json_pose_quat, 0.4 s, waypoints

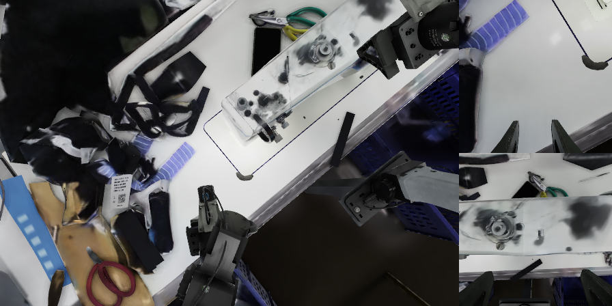R 275 -356 313, 44 0 -90, 1 -100 0, 92. L 209 69 79, 42 -16 -89, -46 -88 -6, 35. Camera 236 -8 773, 9 -7 -99, -61 -80 0
{"right": {"position": [0.275, -0.356, 0.313], "rotation": [0.001, 0.974, 0.003, 0.225], "gripper": 0.092}, "left": {"position": [0.209, 0.069, 0.079], "rotation": [0.028, 0.943, -0.238, 0.232], "gripper": 0.035}}

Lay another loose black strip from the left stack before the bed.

{"left": {"position": [0.282, 0.234, 0.076], "rotation": [0.027, 0.952, -0.057, 0.300], "gripper": 0.036}}
